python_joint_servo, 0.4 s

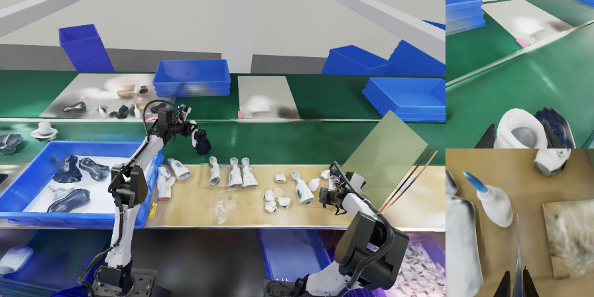R joints -28 100 62 -22 -10 -17, 382 -480 70, 52 -8 -85, -14 -99 0, 10. L joints -6 144 134 -17 27 7, 675 166 189, 75 -52 -41, -54 -84 9, 42. Camera -48 -38 846, 66 4 -75, 7 -100 1
right.servo_j([-0.491, 1.750, 1.085, -0.385, -0.168, -0.302])
right.gripper.move(0.010)
left.servo_j([-0.101, 2.511, 2.336, -0.303, 0.469, 0.125])
left.gripper.move(0.042)

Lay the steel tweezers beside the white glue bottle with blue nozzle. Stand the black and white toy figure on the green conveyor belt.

right.servo_j([-0.509, 1.813, 1.018, -0.301, -0.149, -0.290])
right.gripper.move(0.000)
left.servo_j([-0.100, 2.556, 2.290, -0.250, 0.409, 0.123])
left.gripper.move(0.000)
